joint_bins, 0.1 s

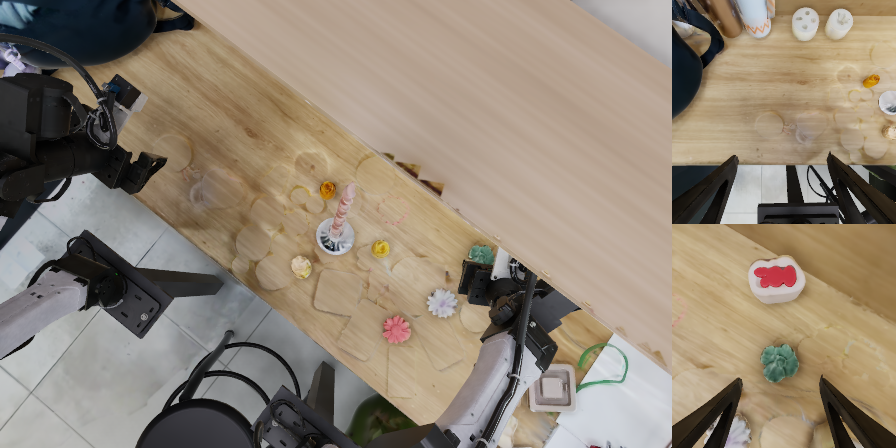R joints -14 115 80 -32 -20 -40, 458 -300 55, 44 24 -86, 50 -87 1, 78. L joints 15 60 58 -59 8 14, 250 288 194, 51 -1 -86, -1 -100 0, 91. Camera 261 -98 868, 11 8 -99, 60 -80 0

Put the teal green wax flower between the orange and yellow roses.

130 134 130 131 129 129 216 128 128 128 128 128 128 255
